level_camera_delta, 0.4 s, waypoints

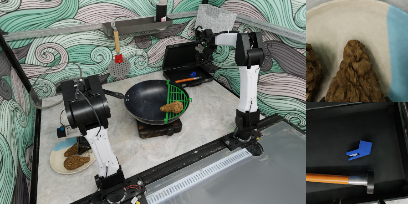R 299 529 1010, -11 86 49, 97 -1 23, 36. L -327 636 453, -52 82 -23, -41 0 91, 54. Camera 665, 0 64 77, 100 1 0

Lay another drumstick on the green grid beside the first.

R500500500500500500501 L508445496493507494497
